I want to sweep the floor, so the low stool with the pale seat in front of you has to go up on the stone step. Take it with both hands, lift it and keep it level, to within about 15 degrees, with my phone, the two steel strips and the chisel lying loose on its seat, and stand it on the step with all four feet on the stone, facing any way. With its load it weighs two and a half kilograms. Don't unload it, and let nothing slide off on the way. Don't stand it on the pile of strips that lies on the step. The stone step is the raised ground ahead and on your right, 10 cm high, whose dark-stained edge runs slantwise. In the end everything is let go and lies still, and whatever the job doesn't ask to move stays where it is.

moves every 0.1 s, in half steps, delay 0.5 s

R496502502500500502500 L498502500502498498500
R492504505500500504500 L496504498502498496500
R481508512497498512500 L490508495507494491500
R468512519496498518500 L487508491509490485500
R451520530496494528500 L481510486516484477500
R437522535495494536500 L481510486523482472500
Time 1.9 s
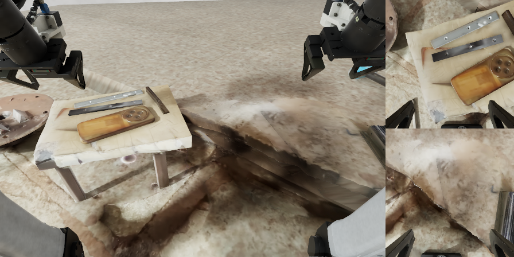C537 R569552360499588547600500503093 L430554361501588548600500498093

R426524542494494544495 L479514486527480466500
R418526545492494547495 L479512490531480463500
R413528549494492552495 L480512496534480459500
R410526548494492552500 L482510498534480459500
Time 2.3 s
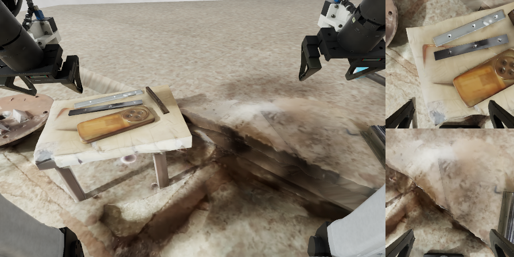C537 R567554362494589546600505504093 L427557359502587549600495504093

R410524548493492554500 L486508501536480459495
R407520550493492554500 L486508499536480459495
R409520550493492554495 L486506499538480459500
R410520548493492554495 L486504499538480459500
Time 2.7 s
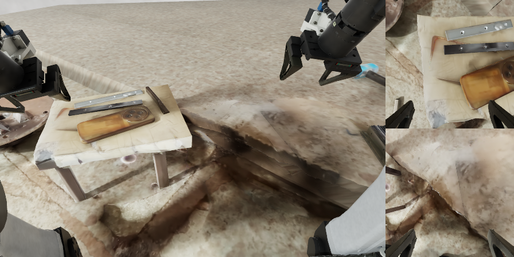C537 R557559368476588542597524506088 L421563355508581558596478519093

R410518548493492556495 L486504499537480461500
R410514548495492556500 L486502499537480461500
R409514550495492556500 L486502497537480461500
R409512550495492556500 L486502497537480461500
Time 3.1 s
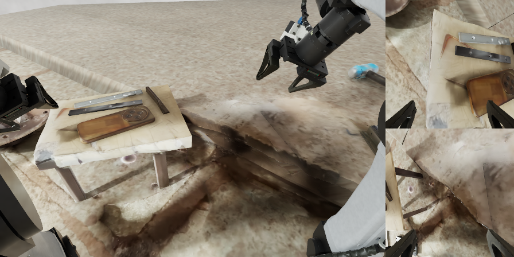C537 R545565376455581537589546506085 L416568352512571570585456529089

R409510550495492556495 L486502497537478463500
R411510551495492556495 L486502497537478463500
R411508551495492556500 L484500497537478463495
R413506551495490556500 L482498496537478463495
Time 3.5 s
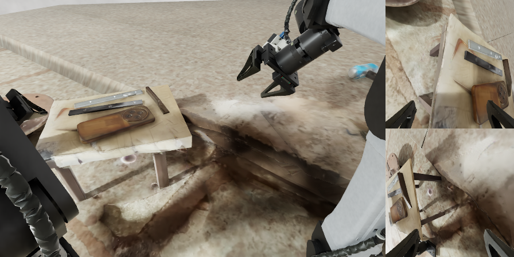C537 R533570383437570533575565506080 L412573350513558580569436534089

R413504551495490556500 L482498496537476463500
R415502549497490556500 L482498494537476465500
R417502549497490556494 L483496492537476465500
R422496547500490552494 L480494494535478469500
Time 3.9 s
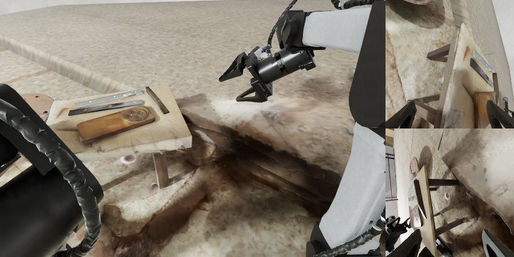C537 R521576390421555529558582503076 L409579348510544589549420534087

R443486537502490542500 L486486497528486476500
R451480530505490537500 L488482499526490482500
R458478522505492533500 L488480499523490486500
R460486519506492529500 L492488497521490486500
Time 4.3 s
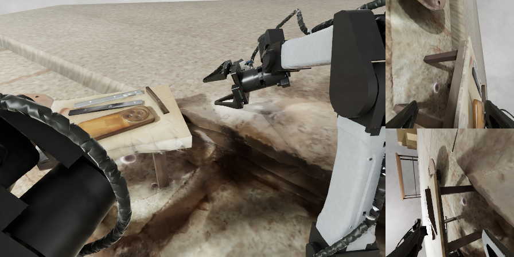C537 R508581398410535525536593499073 L406584346502530595526408529084

R465494511502492522500 L492486497517494489500
R471494510502492518500 L492482497515494493500
R475492508503492516500 L494484497512496495500
R477494506503492514500 L498492496512496495500
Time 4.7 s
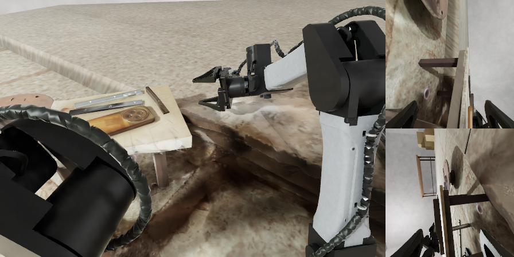C537 R500582404405519524519598498070 L404586345496520598511403521084

R477498506503494514500 L498492496510496495500
R480496504505494510500 L498490496510498497500
R482492504505494510500 L498488498508498499500
R482492504505494510500 L498492496508498499500
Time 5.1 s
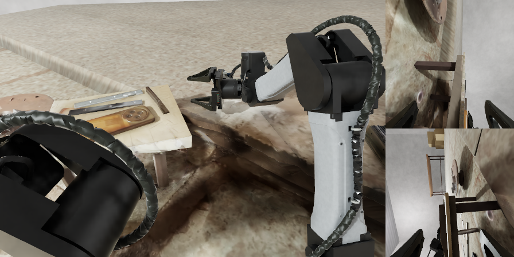C537 R496583407403509522508600497070 L403586345491515599502401515084

R486492505505496508500 L500494498
R488492503506496505500 L500494498
R492488503508496503500 L500492498
R492488501508496503500 L500494498
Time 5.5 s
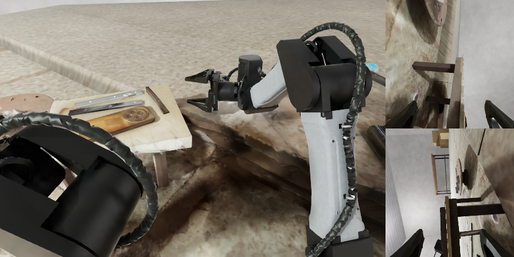C537 R494584407402505521504600496070 L403586344489512599498401512084

R492490501508496501500 L502496498
R492492501508496501500
R494496501506496501500
R496500500
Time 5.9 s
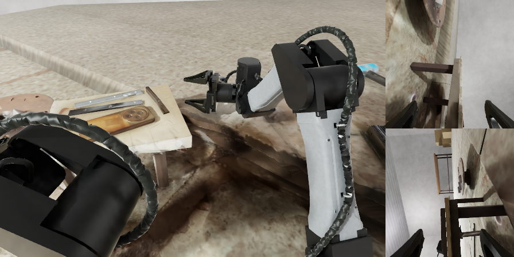C537 R493584408402502521501600495070 L403586344488510599497401510084

R498504500
hold
hold
hold
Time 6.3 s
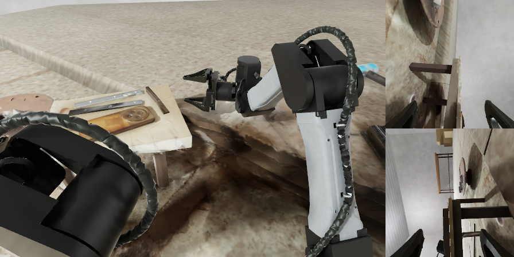C537 R492583408402501520501600497070 L403586344488509599498400509084

hold
hold
hold
R492500497500500500493 L508500501500504500495
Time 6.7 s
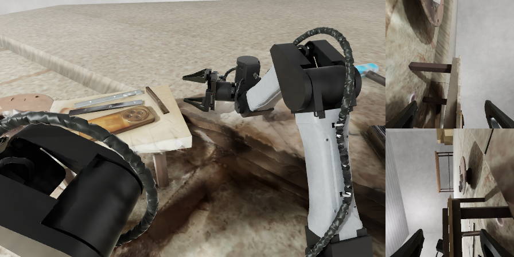C537 R492583408402501519501600498070 L403586344489509599498400509084

R484500497500500500493 L516500503502506500495
R461498491500498500489 L542500508504516500491
R443498487500496500493 L563502511504522500494
R431500486498496500489 L577498515506528501491
R429502488498498500493 L585498517506532499494
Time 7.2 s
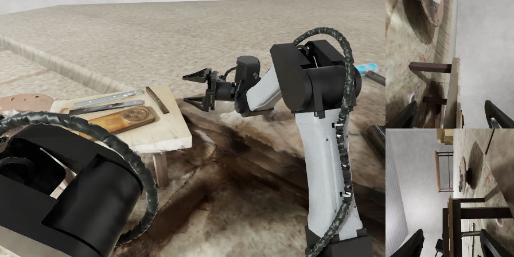C537 R492583408402501519501600498067 L403586344489509599498400509082

R450504496496502500490 L567502514505526494491
R468506503494504499493 L549500510505520494494
R489506511494506499488 L524498506502510496490
R499506514494508499492 L512496503502506498493
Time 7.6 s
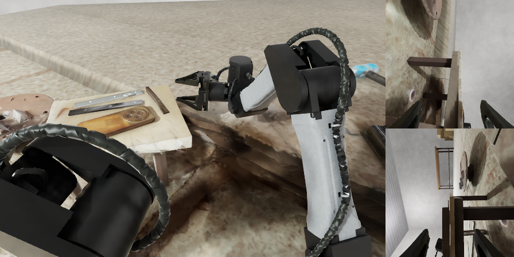C537 R483582404401501513500600500054 L410585345496507600501400507071

R505506512494508497488 L508492503502504500488
R505506510494506497492 L508492503502506500491
R505506508494506497488 L508494503500506500487
R505502508494506499492 L506496503500506500492
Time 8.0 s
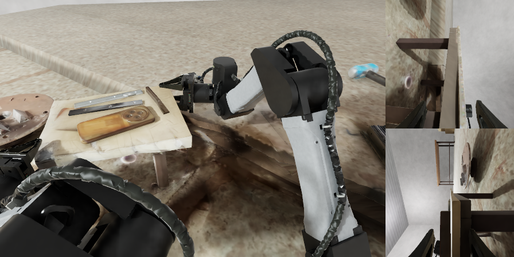C537 R475582402401500510500600501040 L418586346507504600500400504059

R505500508496504500487 L506494503500506500488
R506500505496502500491 L506492503502506502491
R504498502498502500490 L504490502502506502487
R502496500498500500495 L504494502500504500491
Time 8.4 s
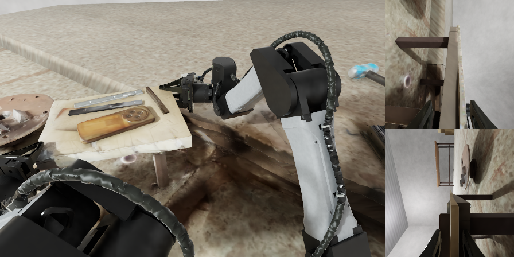C537 R475583403401501511501600500025 L418586346507504600500400504044

R502496500498500500492 L504498500500504498472
R502498500498500500493 L504498500500504498473
R500484500504500502494 L502486502502504504474
R500470498510500505494 L502476502505504510474
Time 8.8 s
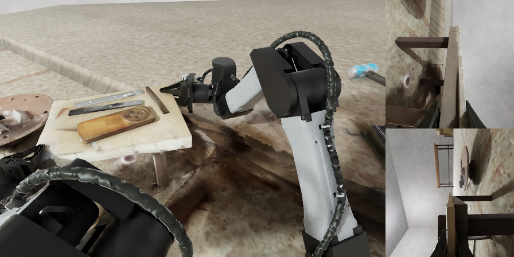C537 R475583403401501513501600499009 L418585346507504600501400504028

R502454498514500505494 L500460502509504515490
R502438498517500508494 L502444502510504519490
R500422498515500507494 L502428502513504517490
R502408498514500505494 L502414500513504511490
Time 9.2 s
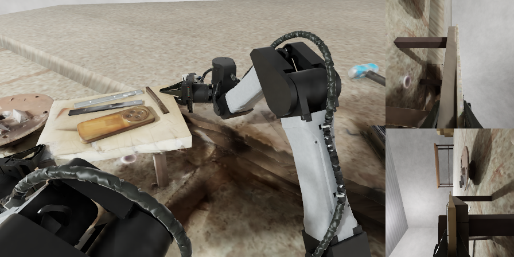C537 R475583403401501513501600500007 L418585346508504600501400504027

R502400498510500505494 L502408502513504509490
R502394498510500505494 L502402500513504507490
R500394496510500505494 L500406502511504507490
R500396496511500507494 L498412500511502507490
R502398496513502507494 L498414500511502507490
R502400496513502509494 L498416500511502509490
R502400496513502509494 L496416502511502509490
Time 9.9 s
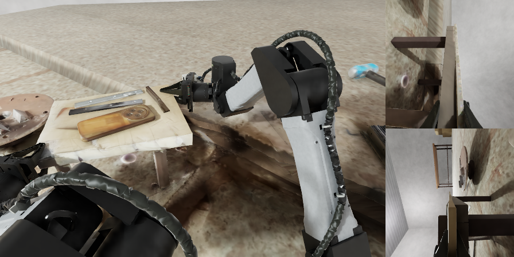C537 R476583404401503512503600496007 L419583347508503600499400503027

R502402496515502511494 L496418502511502511490
R502402496515502511494 L496418502511502511490
R502406496515502511494 L496420502513502511490
R502414496515500509494 L496426500513502515490
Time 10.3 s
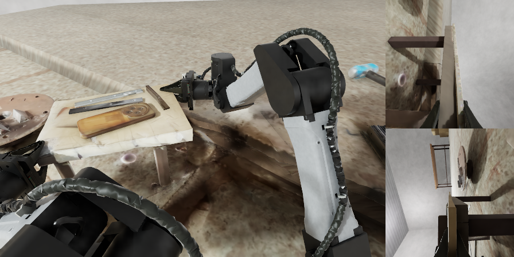C537 R476582404401505512505600495007 L419582346508503600497400503027

R502432498513500509494 L498442500511502513490
R500454498509500507494 L500462500507502511490
R500476498508498505494 L502482500505502508490
R498490498506498503494 L502494500503502508490
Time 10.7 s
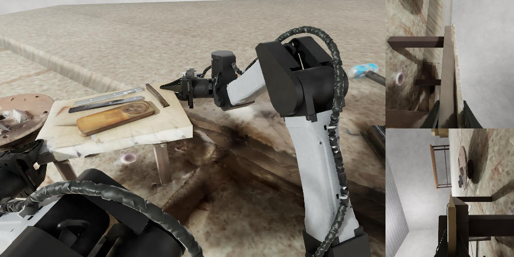C537 R476579404401505513504600495007 L419580347508502600496400503027

R500494500 L502500500501502506490
hold
L502504500
L502504500
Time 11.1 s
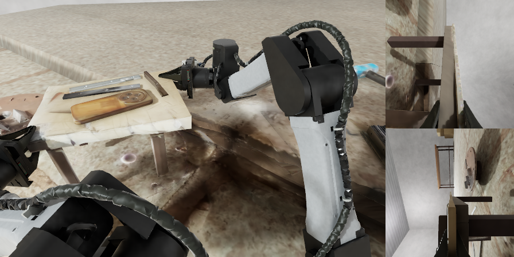C537 R476571404401501514501600499007 L418572347509499600499400499027

R500490498 L500494500
R500478498 L500482500
R500452500 L500456500
R500428500 L500432500
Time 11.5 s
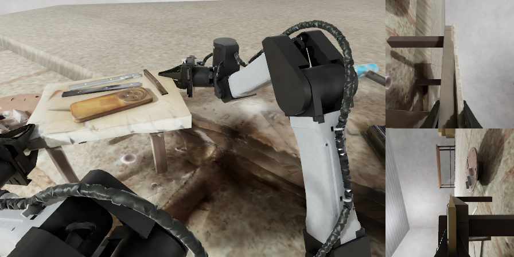C537 R476570404401500514500600499007 L418572347509498600499400498027

R508400497504502500494 L503408506
R518386496506506501494 L507394511502504504490
R542382500506512499494 L514392527502508504490
R560384503506518499494 L520394544502514504490
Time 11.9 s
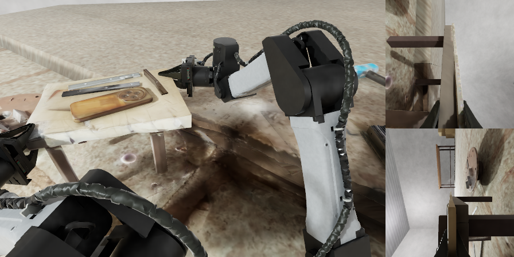C537 R475569404401501513500600498007 L418570347510498599500400498027

R586400509506526499494 L534408567502520504490
R601412513508530499494 L543420578502524504490
R603440515508530499494 L549448581502522504490
R597462514508528499494 L550468577502520504490
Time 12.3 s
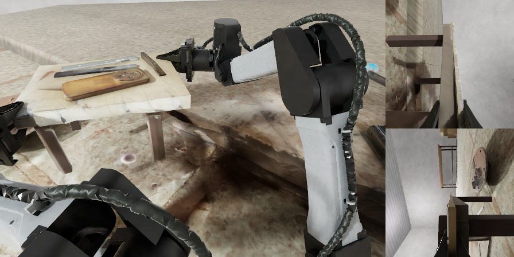C537 R477553404401499515499600499007 L419554348513497599501400497027

R591476512508524499494 L548484572504518504490
R566486506508518499494 L535492555504512504490
R566484506510518499494 L538490553505510506490
R572478504512518499494 L544482554507510507490
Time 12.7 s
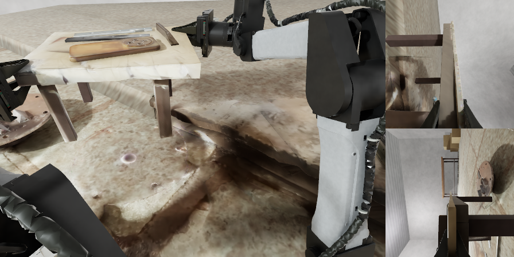C537 R492539407405499530499600500007 L426540361528496596501400496027

R584470505514520501494 L555476563509514507490
R568464502516516501494 L544472550513510507490
R564460502518514502494 L544470548513508507490
R566460504518514500494 L548468548515508507490
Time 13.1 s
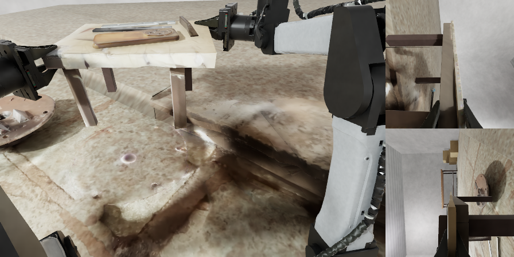C537 R503539411408501540501600498007 L433541371539498592499400499027

R580460507518516500494 L557468559515510507490
R564460502518514500494 L546468546515506507490
R560458503520512500494 L546468544516506505490
R562456505520512500494 L548466544516504505490
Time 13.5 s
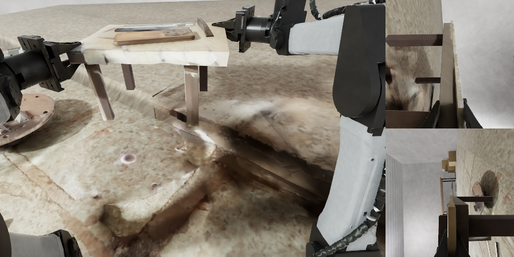C537 R514541414412503548501600496007 L441542381547499588498400500027

R573456512520514500494 L559464557518506506490
R559456509520510498494 L548464544518504506490
R555456513520510498494 L546466546518502506490
R557456519520508498494 L544466548516500505490
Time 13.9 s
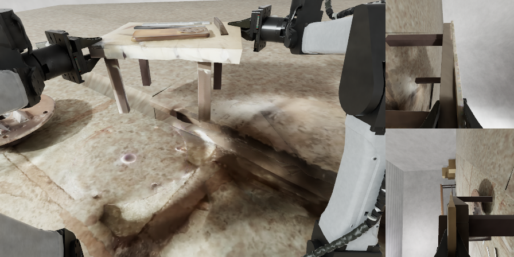C537 R525541417416503554501600495007 L449542390554500584498400501027

R568454526520510498494 L553464559518502506490
R552456523520508498494 L544466548518500504490
R552458523520506498494 L546468546518498504490
R554460525518508498494 L546470548516498503490
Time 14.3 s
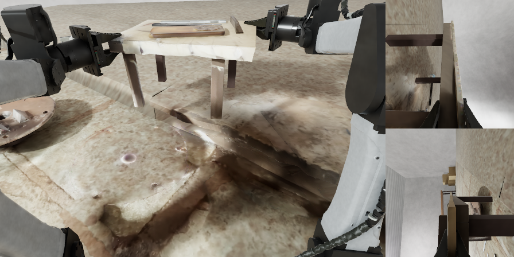C537 R536541419421503561500600495007 L458543398560500580498400502027

R566458530518510496494 L555468559516500503490
R552458523518506496494 L546466548516498503490
R552460521518508496494 L548468546516498503490
R554460521518508496494 L548468548516500503490
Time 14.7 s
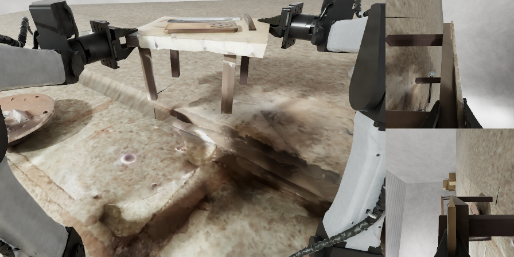C537 R546541422425503566500600495007 L467542406565499576498400501027

R564460526518510496494 L555466559516502503490
R550460522518508496494 L546468548516498503490
R553464519516508495494 L548472546514500503490
R553466519514508497494 L548474548512500503490
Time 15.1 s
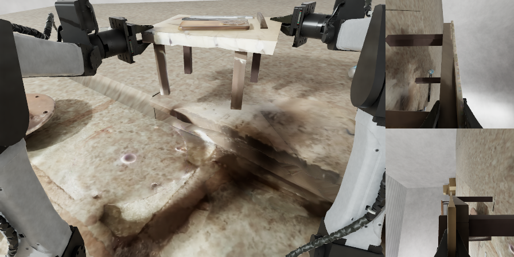C537 R556541426429503570500600495007 L476543414569499572498400501027

R549464518514508497494 L542472546512500503490
R547470516514508497494 L544478544512500503490
R545476514512506497494 L543484540510498505490
R533486511510506497494 L533496533508498505490
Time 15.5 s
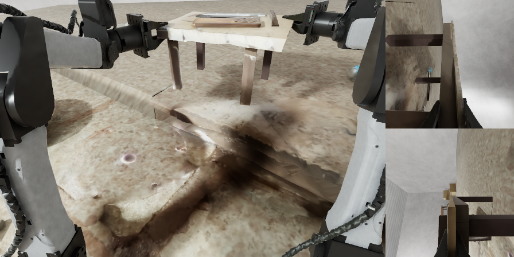C537 R565541429433503575500600496007 L485543423574499567497400501027

R525494508510504499494 L524504526508496505490
R512504503510500499494 L511516513508492505490
R504512502512500499494 L501522506510490505490
R502522500514498497494 L500532504510490505490
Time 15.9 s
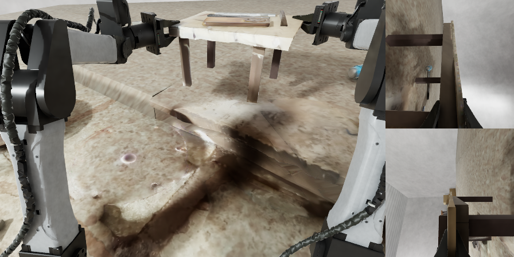C537 R573542432438503579500600496007 L492544431578499563497400501027

R500530500514498497494 L500542502512490505490
R500534500512498497494 L500548502510490505490
R500530500512498499494 L500548502510490505490
R500518500512498499494 L500536502510490505490
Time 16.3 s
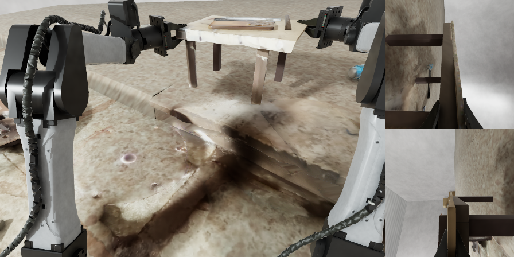C537 R576546433440505580499600494007 L495548434579500561497400504027

R500510500512498499494 L500528502510490505490
R500516502508498499494 L498534504506490505490
R498522502506498501494 L498540504504490504490
R498526502 L498544504501490506490
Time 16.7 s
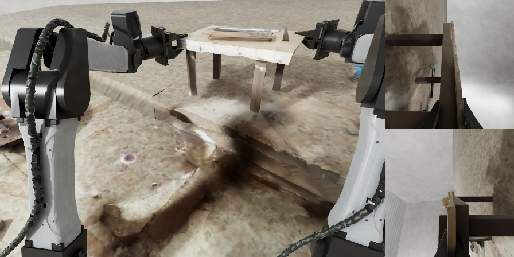C537 R576555433440506580499600491007 L495556433580502561498400506027

R500528502 L498544504499490506490
R500532502500498502494 L498548504495490506490
R500536504 L497554506493490507490
R500542504496498504494 L497558506491488507490
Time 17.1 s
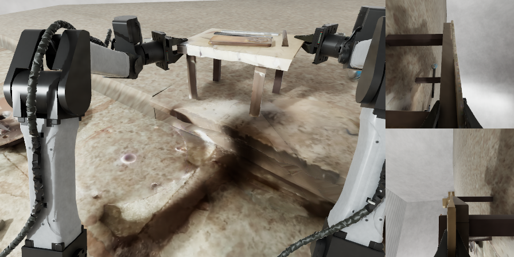C537 R576555433440505580499600494007 L495557433580500560497400503027

R500544504496498504494 L498562504491490507490
R502544504496498504494 L497562506491490507490
R500544504496498504494 L497560506489490507490
R502544504494498503494 L497560506489490507490
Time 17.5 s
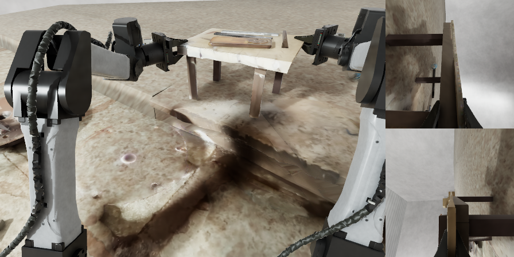C537 R576556432440504580499600495007 L495558433580499560497400502027

R500542504494498503494 L497560506489490507490
R502542504494498503494 L497560506489488507490
R500542504494498503494 L497560506489488507490
R502542504494498505494 L497558506489490507490
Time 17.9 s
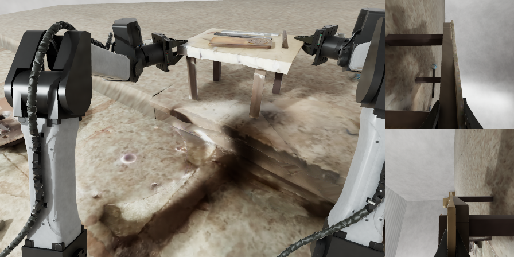C537 R576556432440503580499600495007 L495558433580499560497400502027

R502540504492500505494 L497554508487490507490
R502536504492500505494 L497550508485490507490
R502534504490502505494 L495550510483490507490
R502532504490502505494 L495550510483490507490
R500532504490500505494 L495548510483490507490
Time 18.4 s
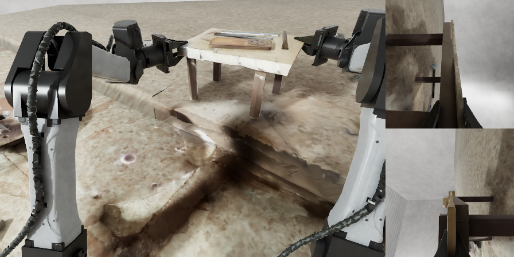C537 R577556432440502580500600497007 L496559432580497560497400500027

R498530504490500505494 L493548511483490507490
R498528504490500505494 L493548511483490507490
R498526504490500505494 L493548511481492506490
R498526504490500505494 L493548511482490504490
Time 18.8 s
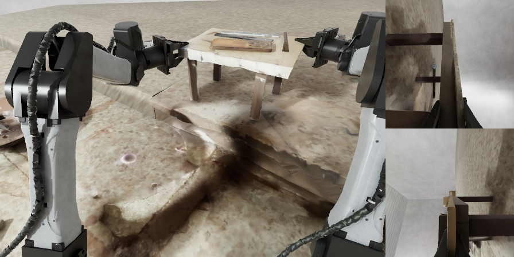C537 R577557432439501580500600498007 L496559432580497560497400498027

R498526504490500503494 L493548511482490504490
R498530504490500505494 L491548511482490504490
R499536506490500505494 L491550511482490504490
R499540506490500505494 L491552509482492504490
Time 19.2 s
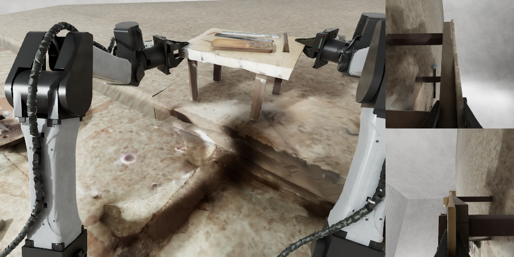C537 R577558432439501580500600498007 L496559432580497560498400498027

R497546506490500503494 L491552511482492504490
R498544504490500503494 L489552511482492504490
R497542506488500503494 L489552511482490504490
R497542506488500503494 L489552511482492504490
R497542506488500503494 L489552511482492504490
R497542506488500503494 L489550511482492504490
R497542506488500503494 L489550511482492504490
